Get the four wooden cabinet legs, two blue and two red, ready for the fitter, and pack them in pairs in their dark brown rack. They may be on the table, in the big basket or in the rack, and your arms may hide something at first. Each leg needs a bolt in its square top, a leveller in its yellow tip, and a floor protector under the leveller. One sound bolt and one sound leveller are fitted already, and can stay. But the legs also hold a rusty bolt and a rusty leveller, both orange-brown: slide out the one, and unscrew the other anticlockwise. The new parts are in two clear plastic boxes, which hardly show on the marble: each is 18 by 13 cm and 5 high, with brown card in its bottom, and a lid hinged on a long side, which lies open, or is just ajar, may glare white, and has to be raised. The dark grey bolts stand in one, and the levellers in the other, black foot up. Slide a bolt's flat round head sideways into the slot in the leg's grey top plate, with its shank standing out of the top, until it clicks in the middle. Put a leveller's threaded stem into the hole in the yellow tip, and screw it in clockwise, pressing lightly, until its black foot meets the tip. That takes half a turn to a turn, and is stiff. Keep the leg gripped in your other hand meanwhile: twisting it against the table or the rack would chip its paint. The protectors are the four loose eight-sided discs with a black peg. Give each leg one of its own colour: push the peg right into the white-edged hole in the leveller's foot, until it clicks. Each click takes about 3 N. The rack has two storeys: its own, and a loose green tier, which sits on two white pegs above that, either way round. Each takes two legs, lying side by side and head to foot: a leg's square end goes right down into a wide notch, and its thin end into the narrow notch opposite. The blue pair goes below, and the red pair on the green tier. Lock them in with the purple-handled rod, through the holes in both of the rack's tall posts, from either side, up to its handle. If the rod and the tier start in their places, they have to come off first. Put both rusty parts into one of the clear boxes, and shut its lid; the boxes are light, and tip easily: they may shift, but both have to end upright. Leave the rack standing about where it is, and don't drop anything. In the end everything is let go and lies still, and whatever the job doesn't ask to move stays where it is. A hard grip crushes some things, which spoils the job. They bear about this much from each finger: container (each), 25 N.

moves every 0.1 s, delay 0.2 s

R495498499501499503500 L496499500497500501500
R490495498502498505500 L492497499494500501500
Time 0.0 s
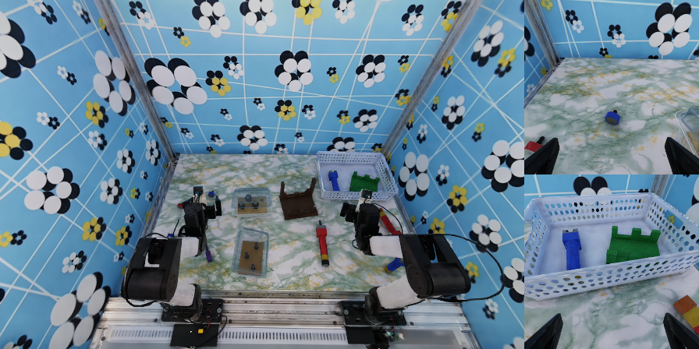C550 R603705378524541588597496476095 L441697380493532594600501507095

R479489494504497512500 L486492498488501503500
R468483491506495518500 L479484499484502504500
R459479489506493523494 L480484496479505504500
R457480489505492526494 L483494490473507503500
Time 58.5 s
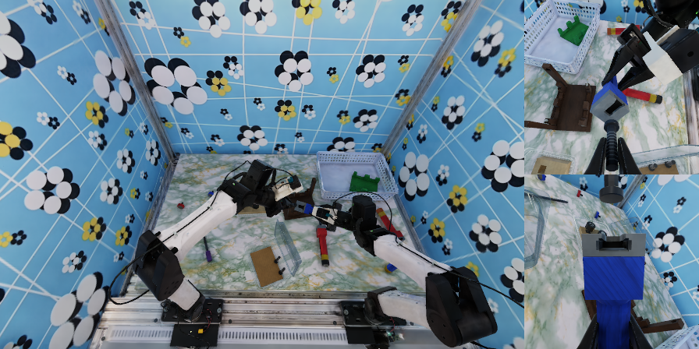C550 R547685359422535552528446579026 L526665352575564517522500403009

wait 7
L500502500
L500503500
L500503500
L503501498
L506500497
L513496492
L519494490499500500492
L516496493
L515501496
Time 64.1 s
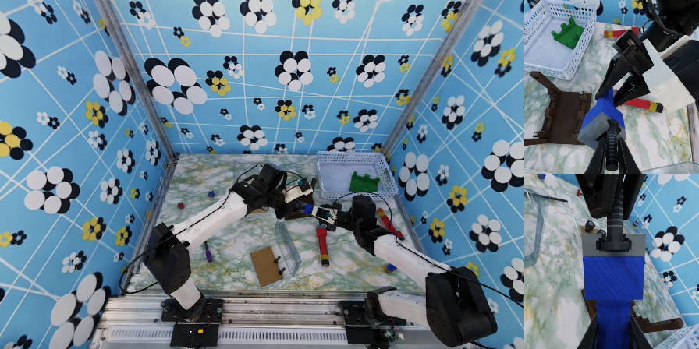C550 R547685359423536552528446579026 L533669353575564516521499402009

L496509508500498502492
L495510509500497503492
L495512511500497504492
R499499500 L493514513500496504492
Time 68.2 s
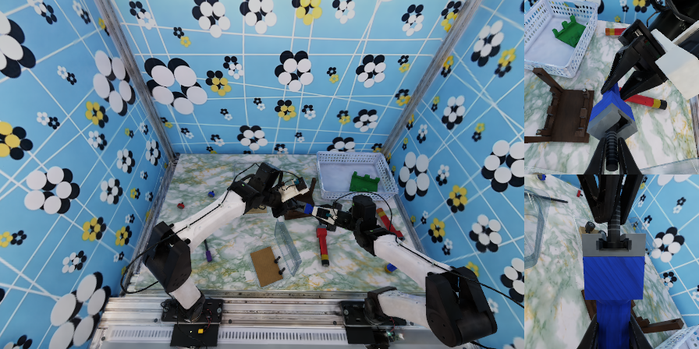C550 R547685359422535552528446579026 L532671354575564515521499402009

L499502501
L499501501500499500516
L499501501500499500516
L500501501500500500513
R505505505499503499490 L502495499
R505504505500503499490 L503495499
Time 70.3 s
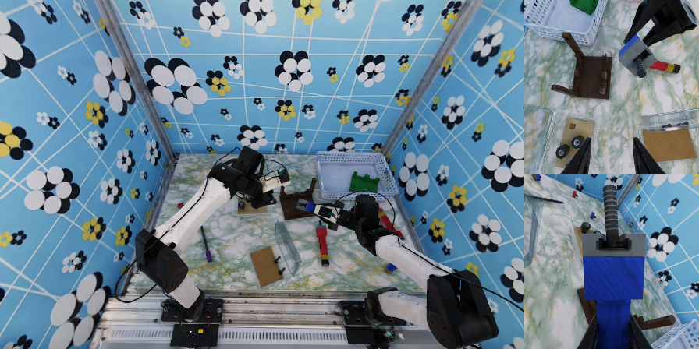C550 R550682360424533555532445577026 L509667360554582519523507403036

R517497498498506499490 L474522511498504517500
R519494500498507499490 L473525513497504517500
R520493500498507500490 L473527513495505516500
R521490502498508500490 L473528514495505516500
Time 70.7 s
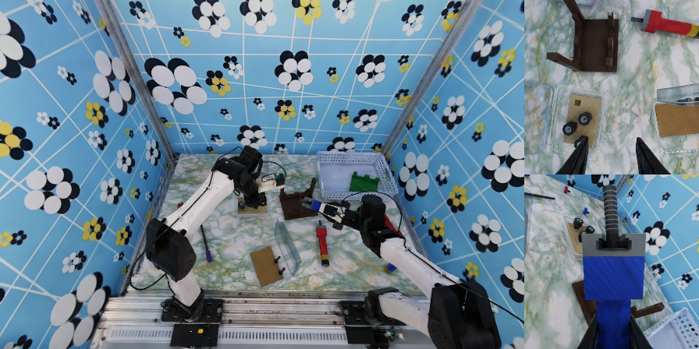C550 R555680360427534559536445576026 L500676364538591517521509403040

R515491501499506500490 L481519508496504511500
R512490502497506501490 L481519507496505511500
R512491502495506503490 L481520509495505511500
R515490504493508504490 L477526515494505513500
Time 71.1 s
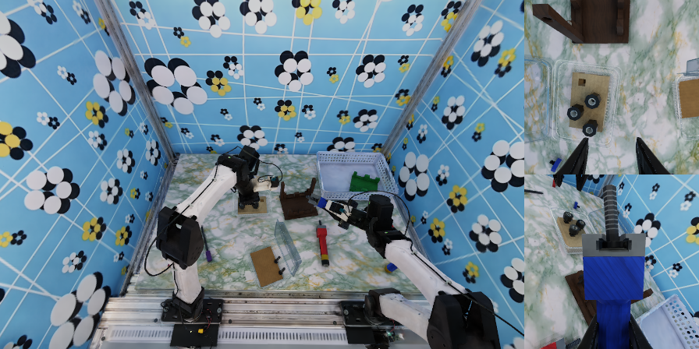C550 R560678361431534563541446574026 L493684369524596513518508402040

R512491503494507503490 L481523510494504511500
R508492501492507505490 L481524509493505511500
R505495500490507507490 L481522510493506510500
R505496500488508509490 L478525514493506511500
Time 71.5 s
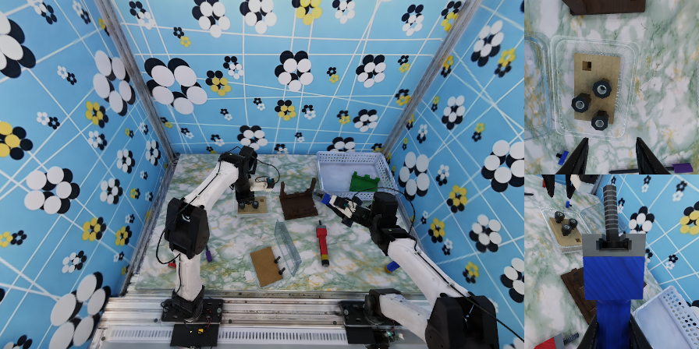C550 R563676363433536566547452574026 L486693375512599509515507401040

R506495501485510512490 L478526510492505510500
R506494501482511514490 L481523505491505509500
R506494502481512515490 L490511500493504506500
R505496502479512515490 L497503497495504503500
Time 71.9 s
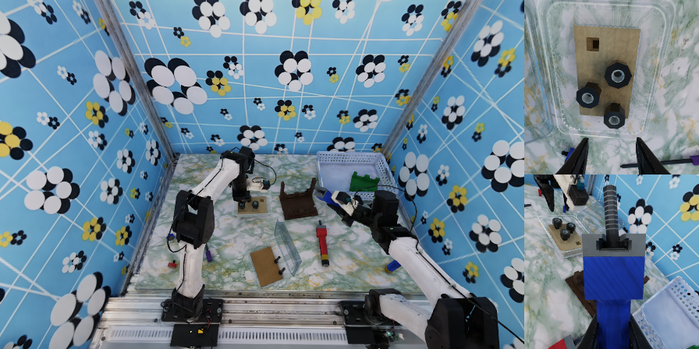C550 R564675363435537566557467575026 L479701381501600504512504401040

R504498502478512516490 L500499493496503501500
R504500503477513516490 L501498491496502500500
R504502503477513516490 L502499491496502499500
R504502503477513516490 L502499491496502499500
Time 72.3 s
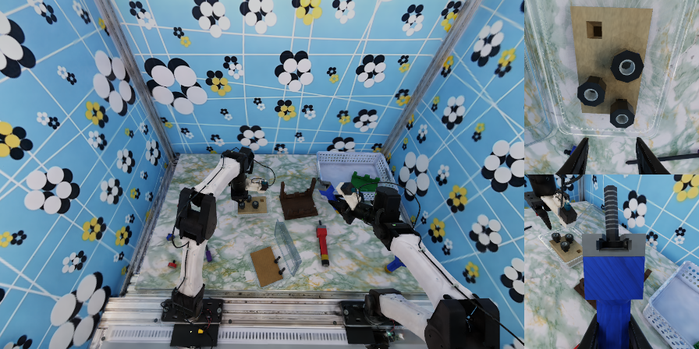C550 R565673364436540566568490573026 L478702382498600503510503401040

R503501503478513516490 L503499492496501499500
R502500503478513516490 L503498494497501499500
R501500502478513515490 L504499497
R500500503478513515490 L504500498
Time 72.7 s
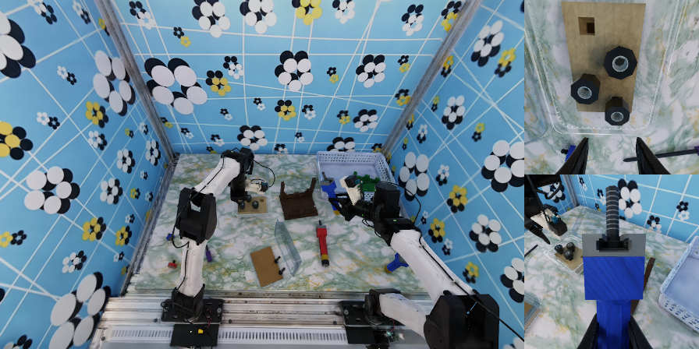C550 R565673365437543565576515563026 L477702380498600500509501400040

R500500502478513515490 L503502499
R500501502478513515490 L502502500
R498501502478513515490 L501502501
R497501502478513515490 L500502501
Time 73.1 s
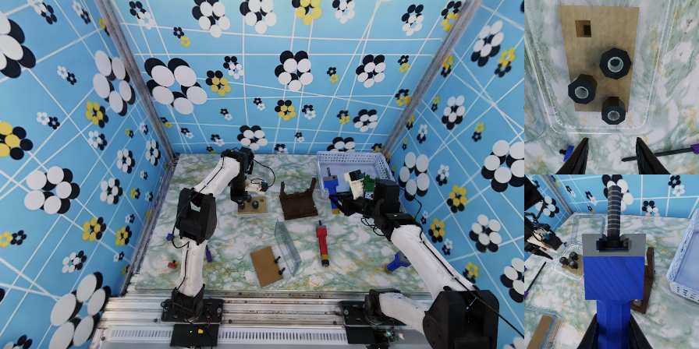C550 R566673367439547564579538548026 L478702380499600499509500400040

R495501502478513515490
R495501502479513515490
R494501502479513514490
R494501502479513514490
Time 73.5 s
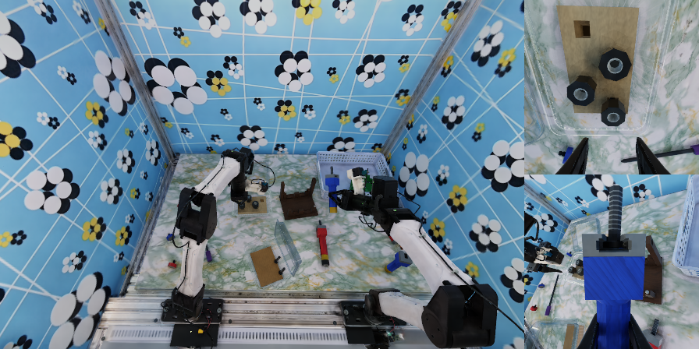C550 R565673368439550562576559527026 L478702380499600499509499400040

R494501502479513514490
R494501502479513513490
R494501502478513513490
R493501502478513513490
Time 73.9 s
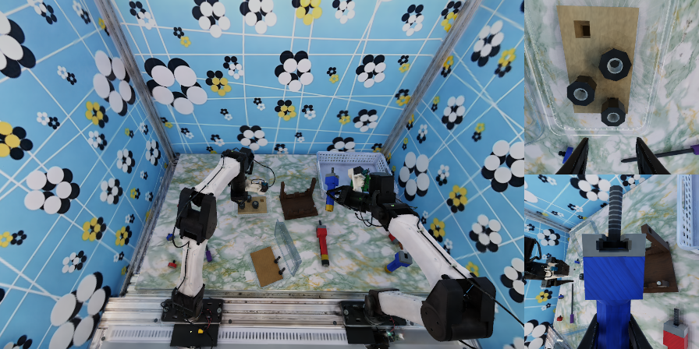C550 R564673369440553559569573505026 L478702380499600499509499400040

R493502502478514513490
R492503501478514512490
R492504501478514512490
R492503501479514512490
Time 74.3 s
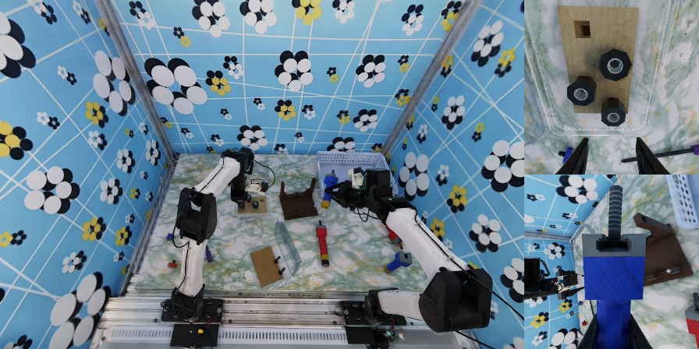C550 R561673371439557556557580481026 L478702380499600499509499400040

R492503501479514511490
R491503501478514511490
R490503501478514511490
R490504501478515510490
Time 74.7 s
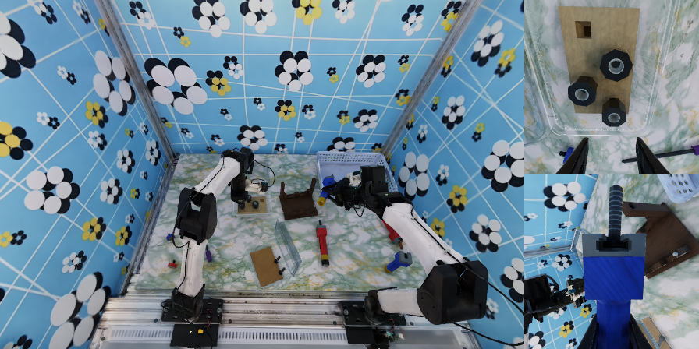C550 R559673372439560552543580457026 L478702380499600499509499400040

R490506500478515510490
R490506500478515509490
R490506500477516509490
R490505500477516509490
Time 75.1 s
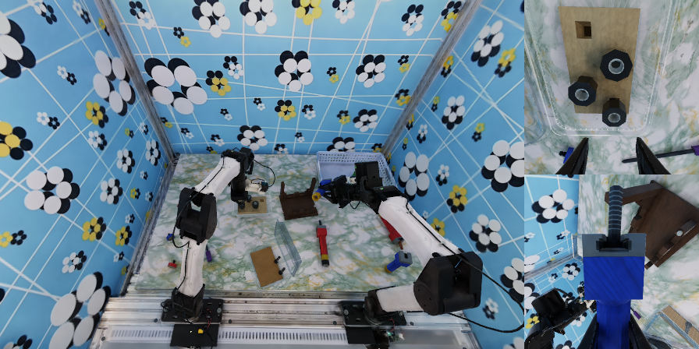C550 R555674373439563548526573437026 L478702380499600499509499400040

R485507501479513508490
R480510501481510506490
R470514502486503503490
R464516502490498501490
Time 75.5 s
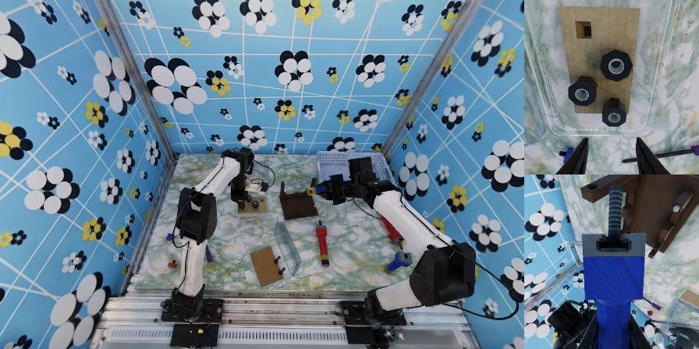C550 R551674374439566543510561421026 L478702380499600499509499400040

R472512501494497500490
R475510502498496499490
R478506503500495499490
R476505504502494499490
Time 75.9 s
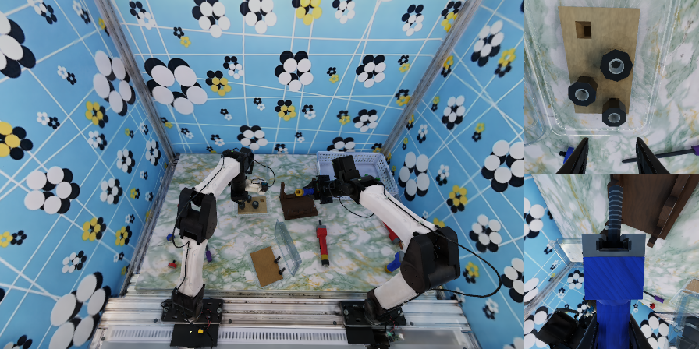C550 R541679374436569535511553416026 L478702380499600499509499400040

R481505503502495499490
R484506501501496499490
R487504501501497498490
R487504501501497498490
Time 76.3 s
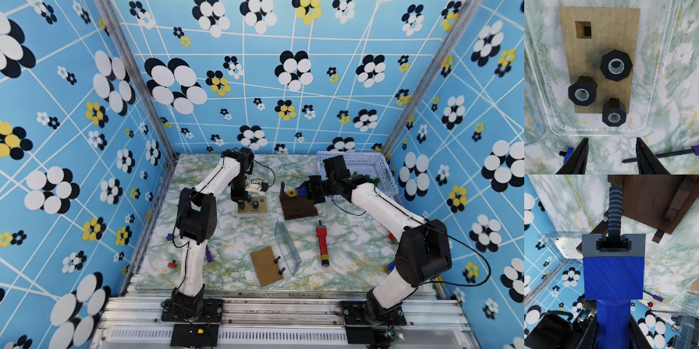C550 R535681375435569532515553417026 L478702380499600499509499400040

R487504501502497498490
R489504501502497498490
R492504501501498498490
R492504501501498498490
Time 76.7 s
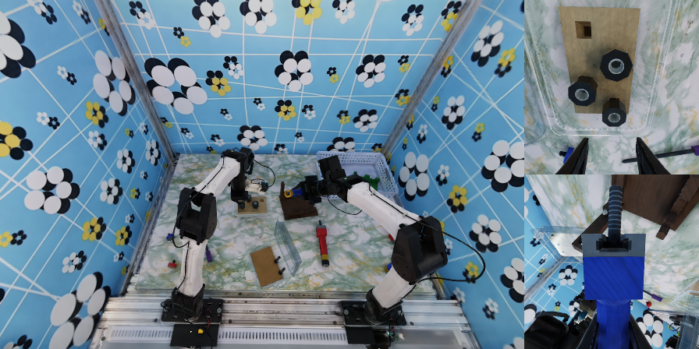C550 R531682375434568530517553417026 L478702380499600499509499400040

R491504501501497499490
R493503500501498499490
R495502500
R496501499
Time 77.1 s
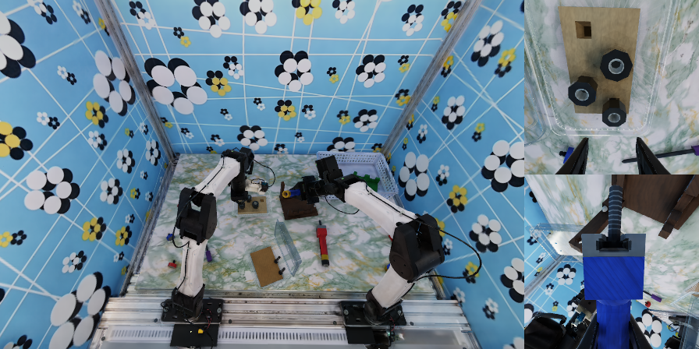C550 R530683376433568530518553417026 L478702380499600499509499400040

R497501499
R497501499
R497501499
R498501499
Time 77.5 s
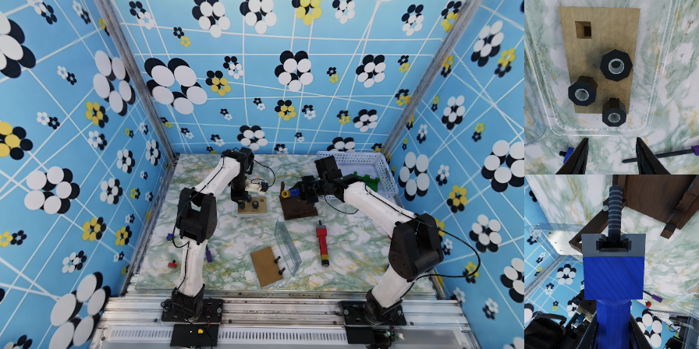C550 R529683376433568530518554418026 L478702380499600499509499400040

R499502500
hold
hold
hold
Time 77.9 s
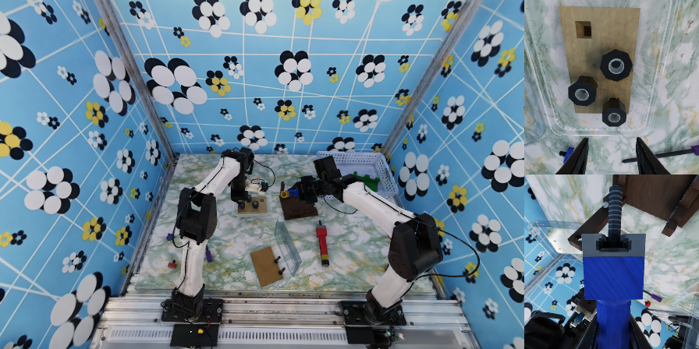C550 R528683376433568529519554418026 L478702380499600499509500400040

hold
hold
hold
hold
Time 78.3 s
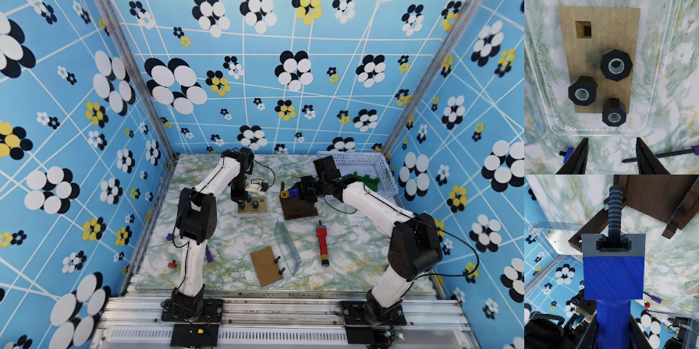C550 R529683376434569530519554418026 L478702380499600499509500400040

L500502500
L500505499
L500512499
L501517499500501500500
L501513500
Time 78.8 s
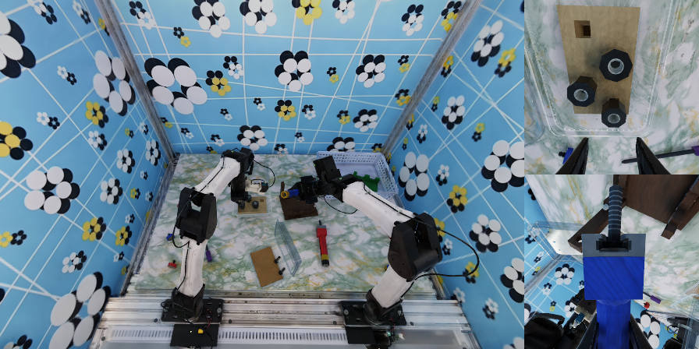C550 R529683376434569530520554418026 L478704380499600498509499400040

L502511503
L502510504
L501510503
L501508502
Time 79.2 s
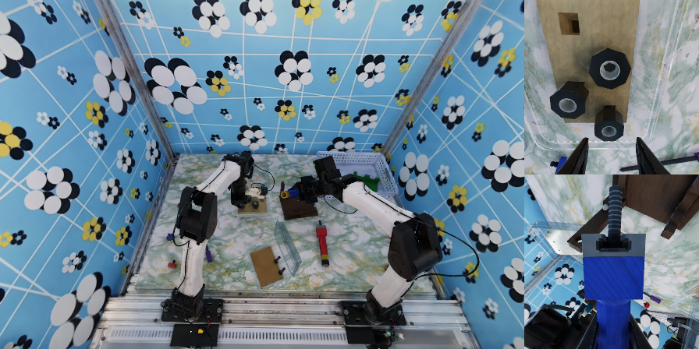C550 R529684376434569529520554418026 L477708379498600498509498400040

L501507502
L501507503
L501508502
L501507502
